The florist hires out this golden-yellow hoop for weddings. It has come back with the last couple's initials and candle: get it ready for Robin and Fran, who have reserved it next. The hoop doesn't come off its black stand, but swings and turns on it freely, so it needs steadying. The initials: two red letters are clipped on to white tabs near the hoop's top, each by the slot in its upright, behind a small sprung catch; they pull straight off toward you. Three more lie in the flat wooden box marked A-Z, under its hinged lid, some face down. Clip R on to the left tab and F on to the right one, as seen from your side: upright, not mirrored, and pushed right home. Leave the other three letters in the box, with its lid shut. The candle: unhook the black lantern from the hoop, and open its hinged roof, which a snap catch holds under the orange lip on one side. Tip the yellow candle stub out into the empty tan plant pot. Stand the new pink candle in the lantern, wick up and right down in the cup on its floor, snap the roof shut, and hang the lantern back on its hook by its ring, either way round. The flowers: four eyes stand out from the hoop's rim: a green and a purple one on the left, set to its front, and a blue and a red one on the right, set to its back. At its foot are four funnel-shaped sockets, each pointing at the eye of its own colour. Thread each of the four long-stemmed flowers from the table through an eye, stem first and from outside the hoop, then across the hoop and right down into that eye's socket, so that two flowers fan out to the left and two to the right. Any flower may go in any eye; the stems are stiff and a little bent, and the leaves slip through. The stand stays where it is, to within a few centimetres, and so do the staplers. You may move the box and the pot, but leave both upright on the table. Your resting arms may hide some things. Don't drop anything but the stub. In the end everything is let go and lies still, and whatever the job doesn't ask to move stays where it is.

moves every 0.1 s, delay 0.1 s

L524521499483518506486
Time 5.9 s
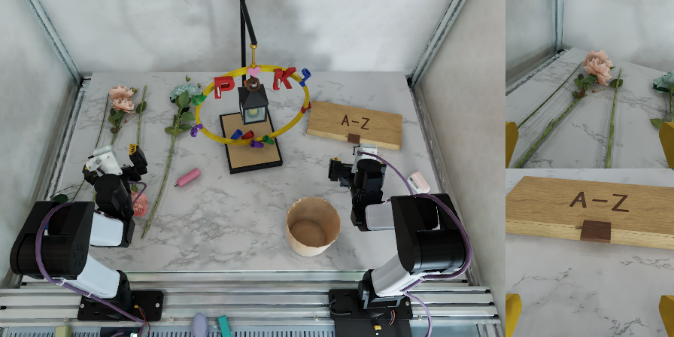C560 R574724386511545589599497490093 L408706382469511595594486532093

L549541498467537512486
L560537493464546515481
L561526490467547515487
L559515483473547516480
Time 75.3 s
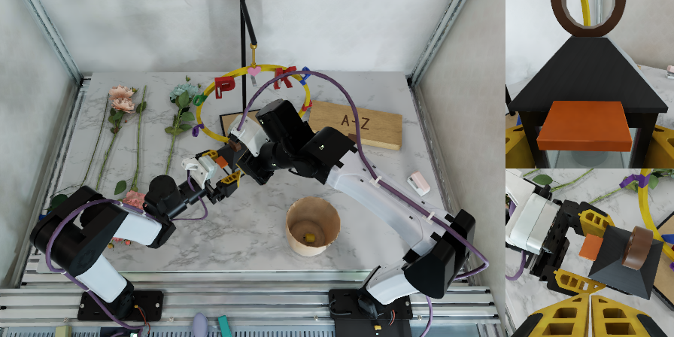C560 R494674356441574533551503586000 L488696367577497563563502423061

R504490500502499502500 L499512502495499503490
R503491498502499502500 L499508501497499502490
R501491498502499502500 L500504500
R500494498 L499501501
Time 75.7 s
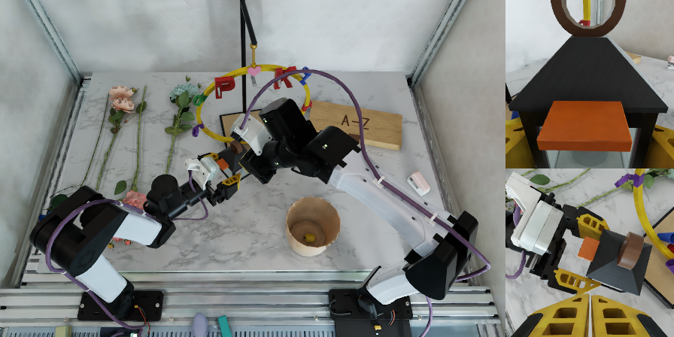C560 R495674356441573534552502585000 L488700367577502563563500423061

R499498499 L499499501
L499498501
hold
L499498500
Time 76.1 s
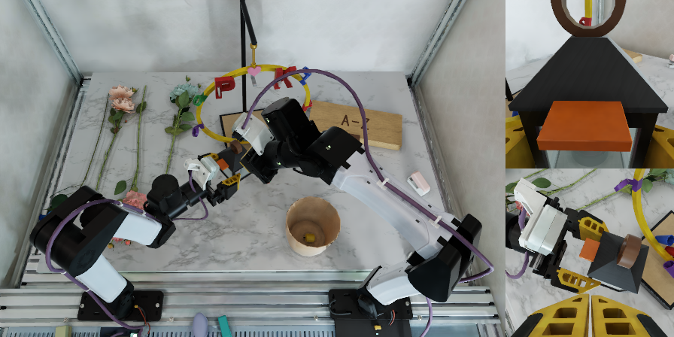C560 R495672356440572535552502586000 L488700367577504564564500423061

hold
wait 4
R490471503518494503514
R482442506536488506507
R493417510547492509507 L501496512500481502490
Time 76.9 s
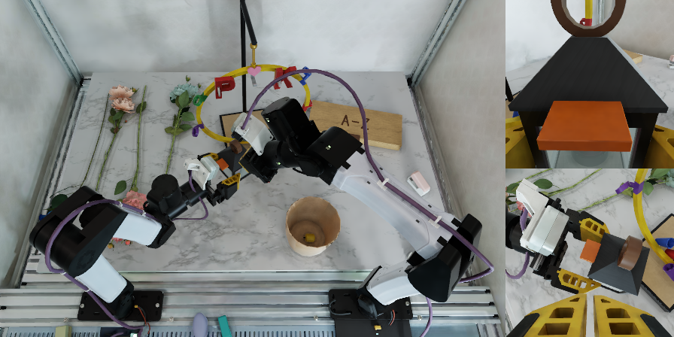C560 R495672356439572535550501586003 L487700367577503564564500423061

R506401511552499512500 L503493524499462505490
R532405519549512512507 L514483521500457505490
R548418525544521510505 L516477516501457504490
R562446533537529505508 L507480513501456504490
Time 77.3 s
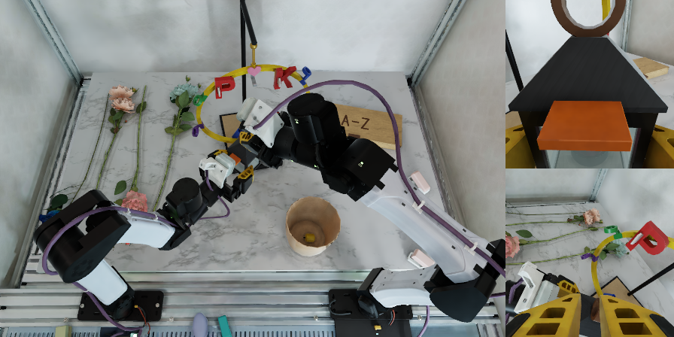C560 R497643357430539560548464580013 L495694370560501580580502440061

R569465541531534501506 L502486510499457506490
R574485547526538497508 L498496510497457508490
R575493547523538494506 L496505510496458510490
R572506547519537489508 L496509511495460511490
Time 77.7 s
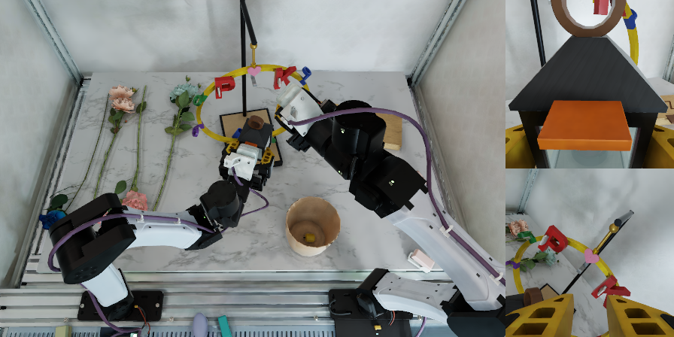C560 R515633365448518583566446553021 L501681371531495595595500468061

R570513547515535485505 L499510511494462511490
R565524546511532481508 L506508518494469509490
R562532545507530479506 L512507525495475507490
R556545545502526476508 L508514530495484509490
